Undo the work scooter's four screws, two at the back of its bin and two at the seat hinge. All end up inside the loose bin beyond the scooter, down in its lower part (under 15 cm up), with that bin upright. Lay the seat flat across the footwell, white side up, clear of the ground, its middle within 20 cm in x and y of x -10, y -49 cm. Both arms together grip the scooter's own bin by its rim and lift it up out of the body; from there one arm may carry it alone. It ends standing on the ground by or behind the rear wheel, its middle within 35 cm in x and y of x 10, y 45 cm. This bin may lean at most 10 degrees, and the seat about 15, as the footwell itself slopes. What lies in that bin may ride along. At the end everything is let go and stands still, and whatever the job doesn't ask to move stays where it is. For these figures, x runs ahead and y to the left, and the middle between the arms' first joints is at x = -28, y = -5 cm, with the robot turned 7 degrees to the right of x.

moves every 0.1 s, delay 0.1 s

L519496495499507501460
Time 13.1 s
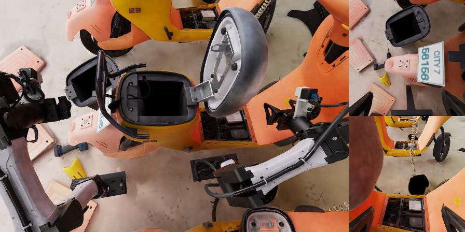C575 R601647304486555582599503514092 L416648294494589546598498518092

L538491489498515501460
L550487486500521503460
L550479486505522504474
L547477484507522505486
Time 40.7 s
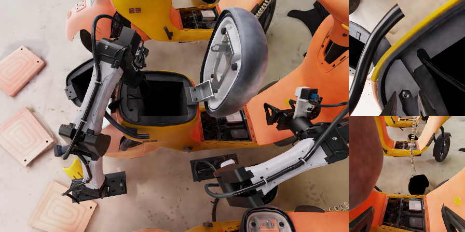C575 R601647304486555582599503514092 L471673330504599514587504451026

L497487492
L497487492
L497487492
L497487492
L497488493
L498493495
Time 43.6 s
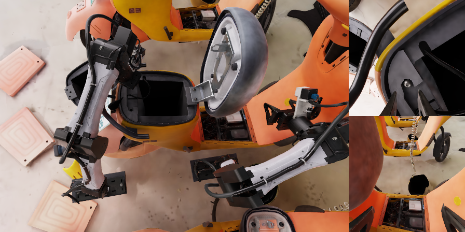C575 R601647304486555582599503514092 L469671328505599514588503453026

L502517507497500502500
L502516507497500501500
L501516506497500501500
L502517507497500502500
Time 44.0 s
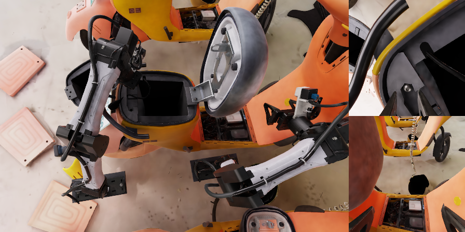C575 R601647304486555582599503514092 L470673328504599512588502453026

L502519507496500502500
L502520507496500502500
L502519507496501502500
L502517506497501501500
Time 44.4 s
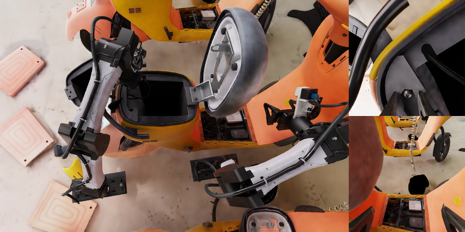C575 R601647304486555582599503514092 L470675328504599510588502453026

L502517506497501502500
L502519506496501502500
L501521507496501502500
L500500500500500500500
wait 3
L500501501500500500494
L500501500500500500494
L500501501500500500488
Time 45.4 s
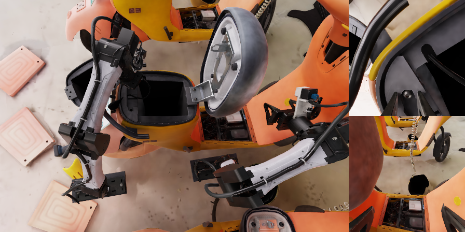C575 R601647304486555582599503514092 L470675328504599510588501453023

L500501501500500500488
L499501501500500501491
L500501501500500501493
L500501501500500501495
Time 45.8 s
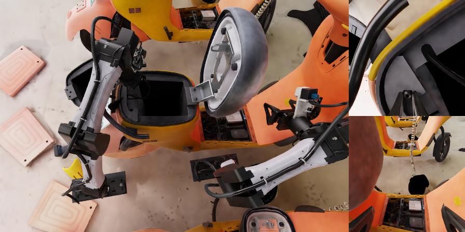C575 R601647304486555582599503514092 L470675328504599510589501454012

L500501501500500501495
L499501502500500501504
L499501502
L500501502505488501500
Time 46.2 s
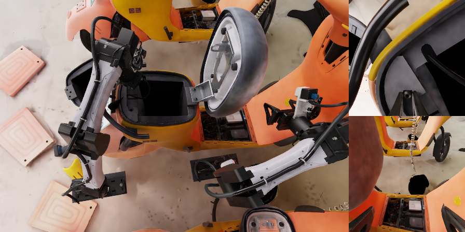C575 R601647304486555582599503514092 L470675328504599510589501454012

L500501502508475502500
L498501501510465503500
L498501501511460505500
L498502501512457505500
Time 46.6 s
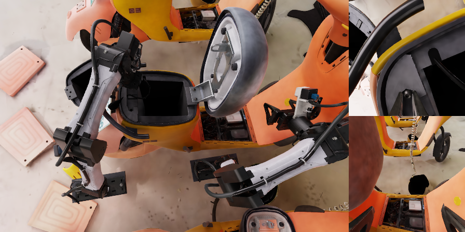C575 R601647304486555582599503514092 L470675328500598519598504478012

L498502501512455505500
L498502501513454505500
L498502502513454505500
L498502502514454504500
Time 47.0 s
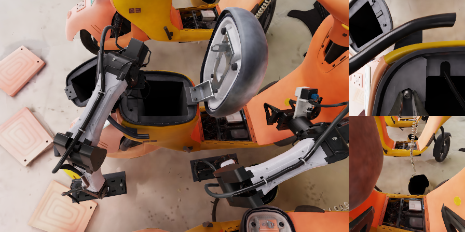C575 R601647304486555582599503514092 L470675328486595527598509520012

L498502502514453504500
L499502502515453505500
L499502503515452505500
L500496505512466504500
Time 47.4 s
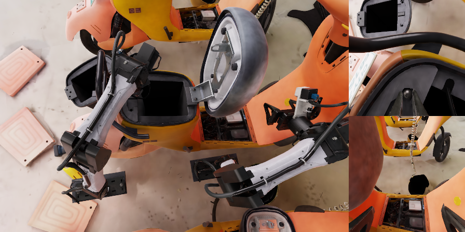C575 R601647304486555582599503514092 L469675328470591529579506561012

L500492506508479503500
L502489513507493503500
L504486520509502504500
L506481530512509504500
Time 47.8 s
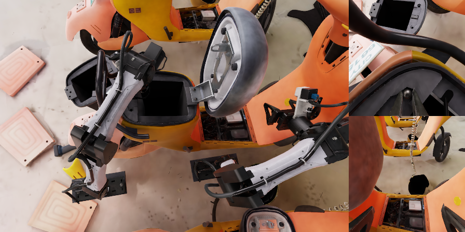C575 R601647304486555582599503514092 L470675328465590525568505573012

L508476538514514505500
L509470550518518506500
L505474548515520509500
L501479547512521512500
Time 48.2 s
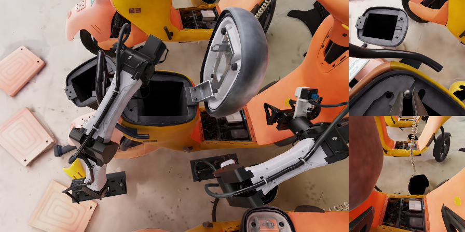C575 R601647304486555582599503514092 L474665339473584546577491563012

L499478547511522514500
L494474547512521515500
L492471546512521516500
L487469543512520516500
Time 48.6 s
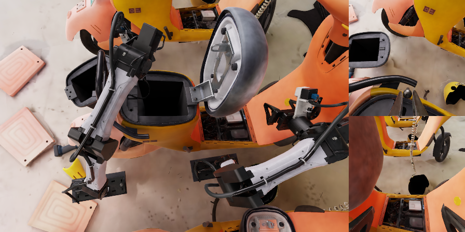C575 R601647304486555582599503514092 L474657352478575562588487546012

L485469542511520516500
L481471539510521516500
L481472538510521515500
L476475534508522516500
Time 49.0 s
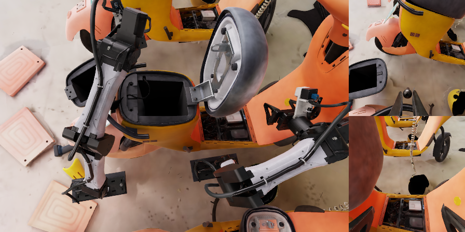C575 R601647304486555582599503514092 L467644365484561577596491527012

L473474532509523516500
L468482530507523518500
L465491526504523519500
L463505521500523520500
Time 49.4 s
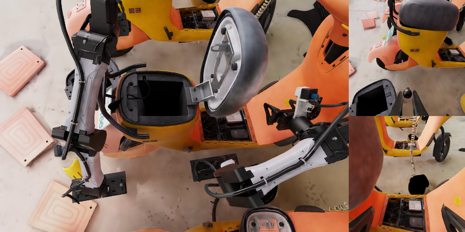C575 R601647304486555582599503514092 L455636373490553584599500512012

L462515519497524521500
L463534515492523521500
L464551513488522520500
L468566510484520519500
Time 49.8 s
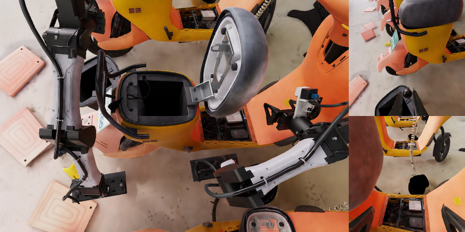C575 R601647304486555582599503514092 L439638377496553585598517494012

L469573508482519517500
L470576504482518516500
L469575502482518515500
L469575499483518514500
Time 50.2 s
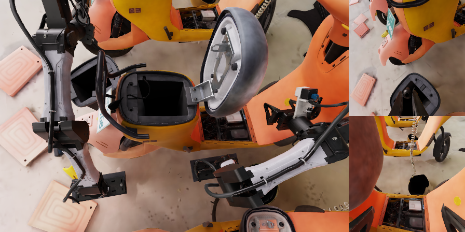C575 R601647304486555582599503514092 L425658376499569573592529474012

L470575498483518513500
L470576496484518513500
L470576495484518513500
L469576494485519513500
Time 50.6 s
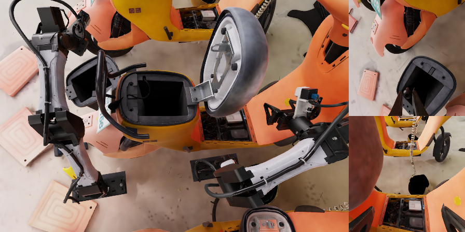C575 R601647304486555582599503514092 L414678373500580560584533456012

L469576494486519512500
L470577494487519511500
L470577494488519511500
L475574494490517509500
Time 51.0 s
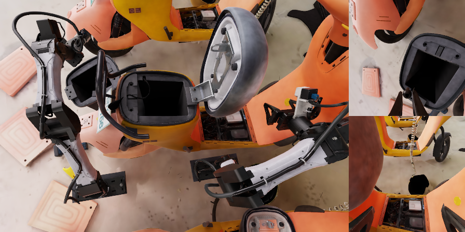C575 R601647304486555582599503514092 L405696371499586550574534442012

L479571494491515508500
L484564494492512506500
L487559494493509505500
L489553495495507503500
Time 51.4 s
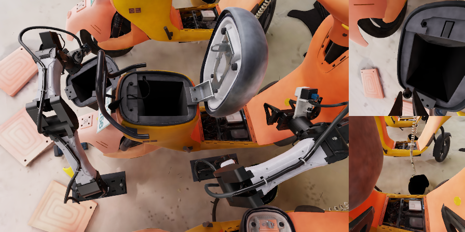C575 R601647304486555582599503514092 L398713369499590544565534432012

L491549495495505503500
L493542495495504502500
L495537495496503502500
L496529496497503502500
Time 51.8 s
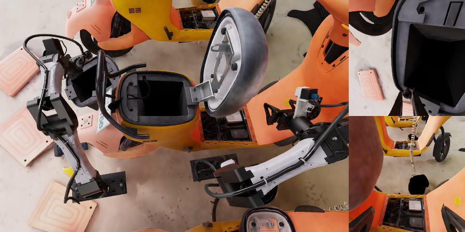C575 R601647304486555582599503514092 L395723368499591542562534429012

L497524496496502501500
L497520497497502501500
L497519498497502501500
L497519498497502501500
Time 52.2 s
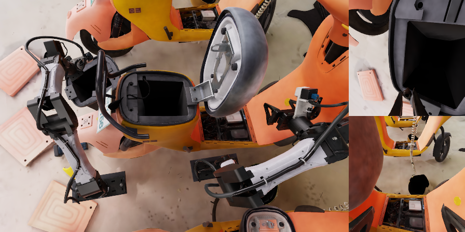C575 R601647304486555582599503514092 L395725367499591542561534428012

L498518499497502501500
L498518499497502501500
L498518499497502501500
L498516500
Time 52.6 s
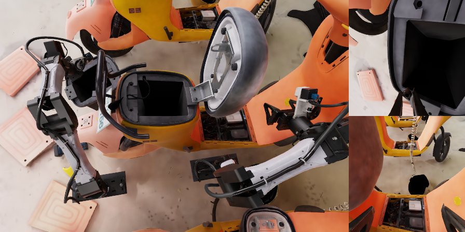C575 R601647304486555582599503514092 L395725367499591541561533428012

L498516500
L497515500
L497515500
L497515500
L497515500
L497515500
L497515500
L497515500
L497515501
L497515500
L497515500
L497514501
L497514501
L497514501
L497514501
L497514501
L497531501
L497549501
L498565498497501501500
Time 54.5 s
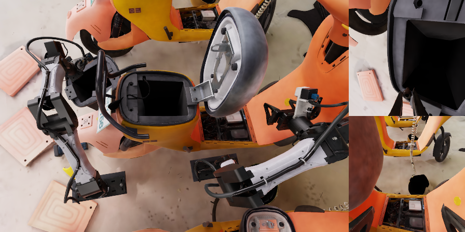C575 R601647304486555582599503514092 L395726368498590543561535429012

L500575491495501500500
L500572491495501500500
L500565492495501500500
L500558493496501501500
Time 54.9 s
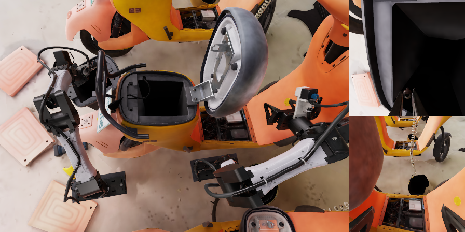C575 R601647304486555582599503514092 L395745368498591542561534428012

L499555494497501501500
L499553494497501501500
L500553493496501501500
L500551494497501501500
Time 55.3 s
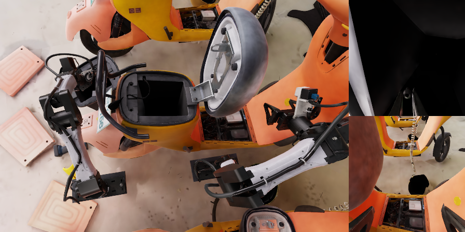C575 R601647304486555582599503514092 L395759367499591541561533428012

L498545498
L498539501501503502500
L499536502502504503500
L499534501501504503500
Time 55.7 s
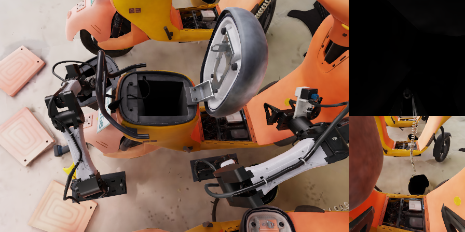C575 R601647304486555582599503514092 L395769365499592540561532427012

L500534499500503503500
L499532501501503503500
L498529503501502503500
L497525504501502503500
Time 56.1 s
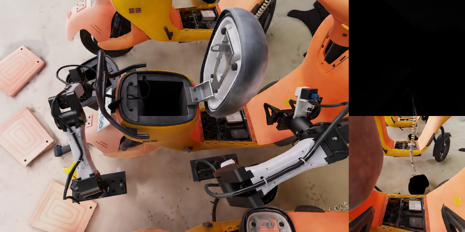C575 R601647304486555582599503514092 L396778365499591541559533427012

L497522505501502503500
L497518505502502504500
L498517504502502504500
L498515502500502503500
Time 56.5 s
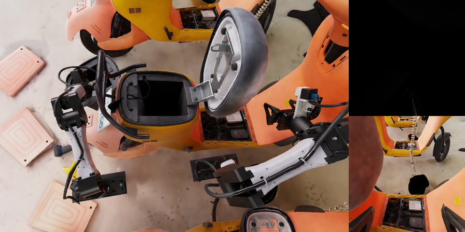C575 R601647304486555582599503514092 L395780366498590543559535427012

L498514500499502503500
L498513499499502503500
L498513499499502503500
L498513499499502503500
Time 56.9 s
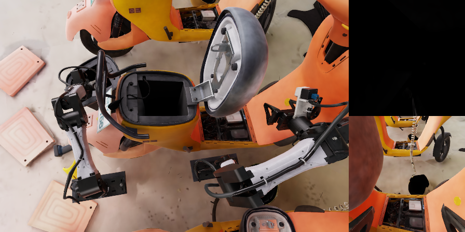C575 R601647304486555582599503514092 L395781367498590543559536427012

L498513499499501503500
L498513498499501503500
L498513498
L498513498
L499513498
L499513498
L498513498
L498513498
L498513498
L499513498
L499513498
L499513498
L498513498
L498513498
L498513498
L498513498
L499513498
L499511499
L498506500
L498501503
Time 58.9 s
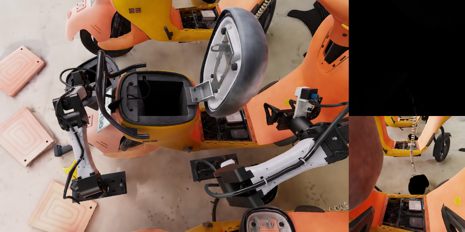C575 R601647304486555582599503514092 L395784365497591541558535427012

L498500504
L498500504
L498500504501501501516
L499501503501501501516
L499502502501501501510
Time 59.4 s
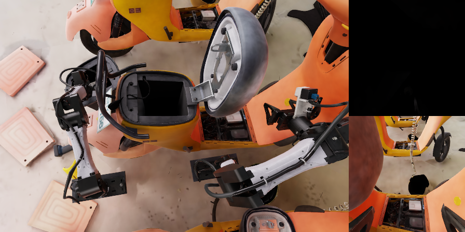C575 R601647304486555582599503514092 L395783366497591542558536427026

L500502501
L500503501
L500503500
L500492500
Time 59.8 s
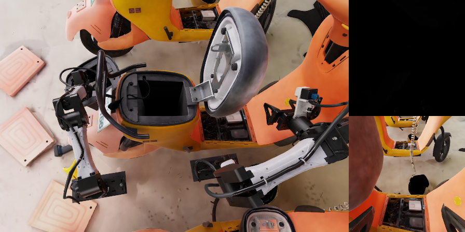C575 R601647304486555582599503514092 L394783366497591542558536427027

L500481499499501499500
L500471500
L499457505501500499500
L496445514504499500500
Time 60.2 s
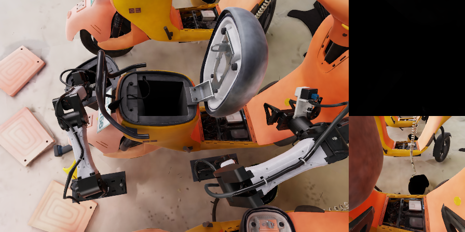C575 R601647304486555582599503514092 L396783363498593537558531425027

L495441516504498500500
L496443512503499500500
L497446508503499499500
L498443506503499499500
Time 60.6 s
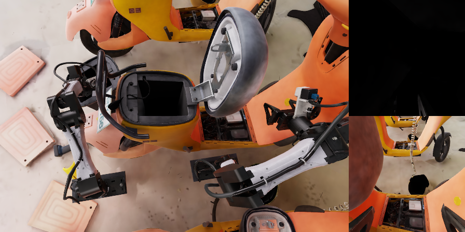C575 R601647304486555582599503514092 L395771365498592538558532425027

L498440505503499499500
L498433506503499500500
L498428506504499500500
L505422508505500499500
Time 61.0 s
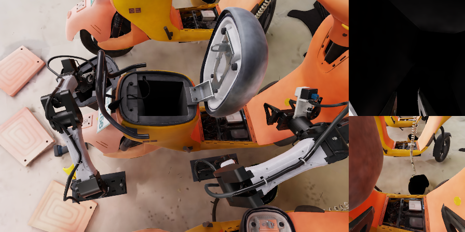C575 R601647304486555582599503514092 L395756365498593537559531425027

L511418509505501499500
L520417511507501498500
L525415516509501497500
L535412520512501495500
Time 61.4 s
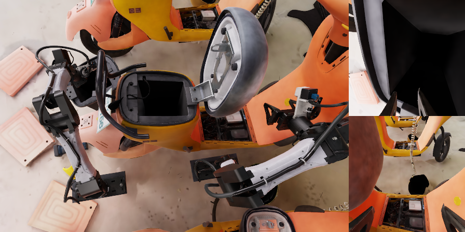C575 R601647304486555582599503514092 L396737365499593536559530425027

L541410522513502494500
L544410522514501493500
L544411521515500492500
L545412518516500491500
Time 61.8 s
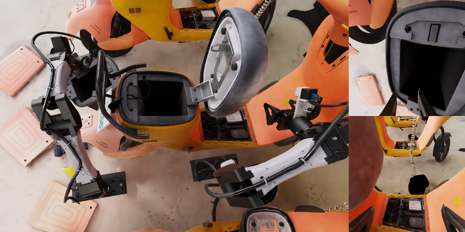C575 R601647304486555582599503514092 L406717369503590543559533426027

L547413516516500491500
L548413514516501490500
L548412513516502490500
L548412511517502489500
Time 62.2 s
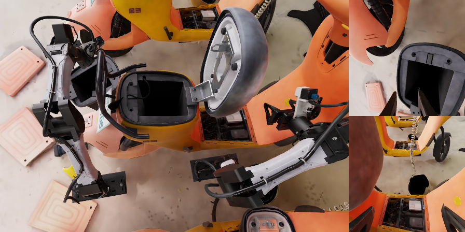C575 R601647304486555582599503514092 L419697374509584553561538430027

L547412509518503489500
L548411505518504489500
L548410503518505490500
L550411499517506490500
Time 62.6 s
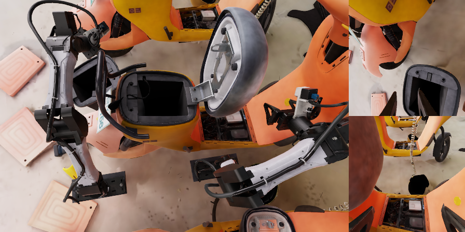C575 R601647304486555582599503514092 L431677378516575564562543434027

L550412496517507490500
L552414491517508489500
L553416487516509489500
L556421481514510489500
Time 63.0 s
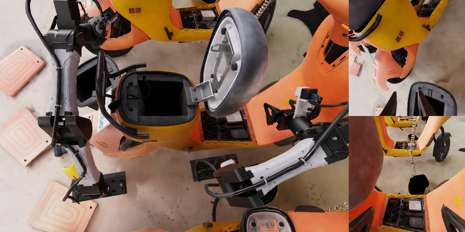C575 R601647304486555582599503514092 L446655379527562574561548437027

L558425476513511489500
L562438468508513489500
L565447463504514489500
L568462458500515489500
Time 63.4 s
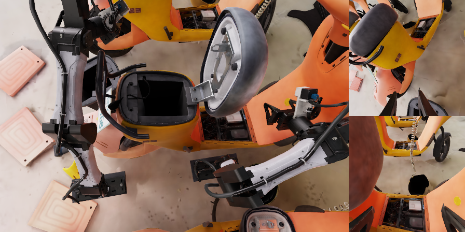C575 R601647304486555582599503514092 L462643374538555574558547434027

L569473456497515490500
L566488451491516491500
L563502451487516492500
L560512452485516493500
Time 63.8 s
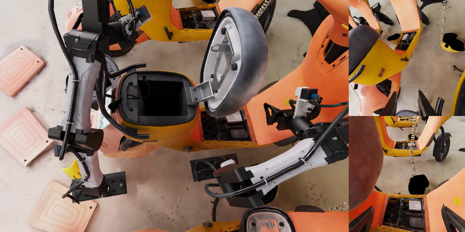C575 R601647304486555582599503514092 L483639363553556563550539423027

L558516452485516494500
L558515450485517494500
L557513448485518494500
L556513448485518493500
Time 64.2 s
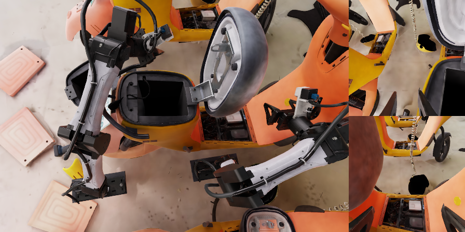C575 R601647304486555582599503514092 L501649350563565543538522410027

L556517450484519493500
L554523452483518494500
L552526457483518495500
L544533465483515496500
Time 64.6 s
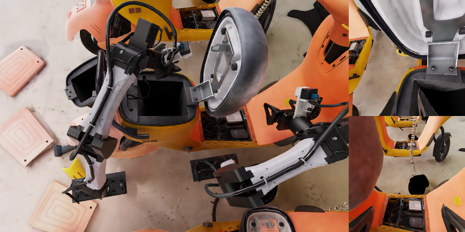C575 R601647304486555582599503514092 L519655335572567518519506402027

L538533472485513497500
L528524479489510497500
L523522482490508498500
L518520486491506499500
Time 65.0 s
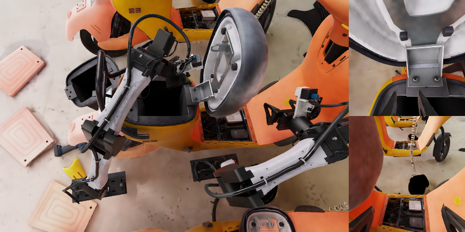C575 R601647304486555582599503514092 L528665329574568503509494401027

L515518488492505499500
L513513490494504498500
L512508491495504498500
L510505491496503498500
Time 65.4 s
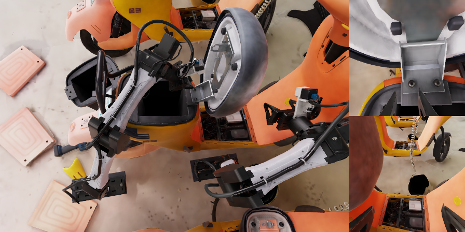C575 R601647304486555582599503514092 L530670328573568498507489401027

L509505492497503498500
L508501492497503498500
L507501492497503498500
L507501493497503498500
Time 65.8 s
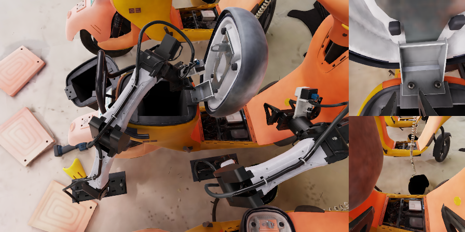C575 R601647304486555582599503514092 L531671328573568497507488401027

L508501493498502498500
L508500494498502498500
L507500493498502498500
L507500493498502498500
